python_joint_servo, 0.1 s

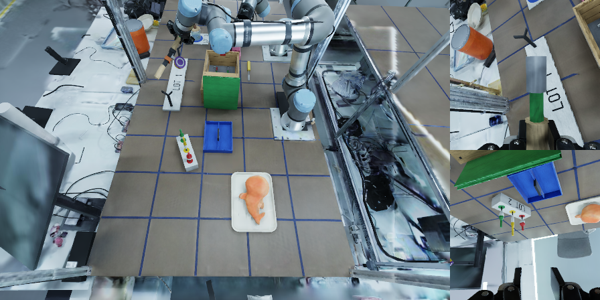R joints 120 -91 110 -162 -59 -202, 390 164 410, 32 78 -54, -92 38 0, 30. L joints -81 -101 -78 -74 54 117, 673 191 431, 34 -55 -77, -83 22 -52, 24. Camera 455 1131 1014, -2 -48 -87, -100 -1 3
right.servo_j([2.095, -1.593, 1.929, -2.821, -1.023, -3.530])
right.gripper.move(0.030)
left.servo_j([-1.407, -1.759, -1.364, -1.286, 0.945, 2.040])
left.gripper.move(0.024)

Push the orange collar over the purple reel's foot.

left.servo_j([-1.407, -1.729, -1.454, -1.101, 0.941, 2.104])
left.gripper.move(0.000)
